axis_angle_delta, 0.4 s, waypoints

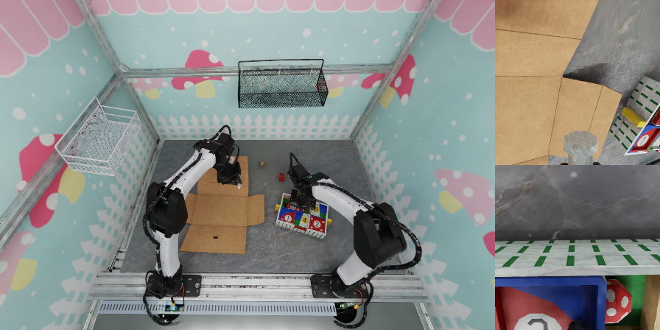R 299 -194 59, 14 -6 -99, -29 -96 1, 0. L 370 73 135, -1 -43 -90, 15 -89 43, 13. Camera -89 23 881, 59 1 -80, 1 -100 -1

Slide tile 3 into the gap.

right position: -3.6 -5.0 -2.5; rotation: -0.52 0.85 -0.02 8.2
left position: 0.0 0.0 0.0; rotation: 0.54 0.84 -0.02 0.1; gripper: 0.6
